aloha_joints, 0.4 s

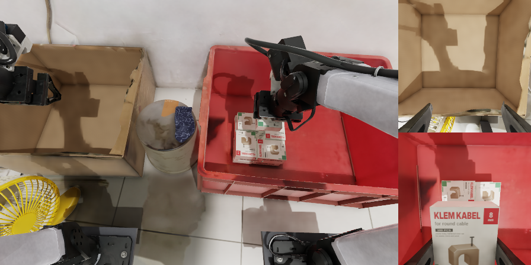R joints 16 97 62 -39 6 18, 347 -178 223, 30 -2 -95, -5 -100 0, 65. L joints 23 85 75 -61 9 22, 310 368 340, 36 0 -93, -1 -100 0, 83. Camera 46 6 730, 43 1 -90, 3 -100 0
[0.406, 1.483, 1.317, -1.072, 0.151, 0.388, 0.91, 0.279, 1.699, 1.082, -0.674, 0.107, 0.317, 0.71]

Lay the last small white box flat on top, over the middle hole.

[0.406, 1.483, 1.317, -1.072, 0.151, 0.388, 0.91, 0.243, 1.810, 0.975, -0.496, 0.096, 0.295, 0.58]
